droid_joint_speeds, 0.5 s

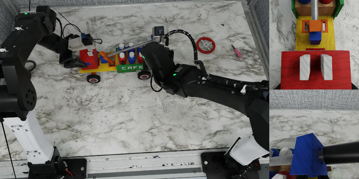R joints 43 98 60 2 35 24, 398 -59 148, 87 3 -50, 3 -100 -1, 16. L joints 0 118 96 -66 35 89, 400 209 103, 1 -58 -82, -100 -2 0, 70. Camera -24 27 790, 38 -1 -93, -5 -100 -1

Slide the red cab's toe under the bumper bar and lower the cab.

[0.00, 0.00, 0.00, 0.00, 0.00, 0.00, 1.00, -0.03, -0.01, 0.00, 0.01, -0.07, -0.05, 0.68]
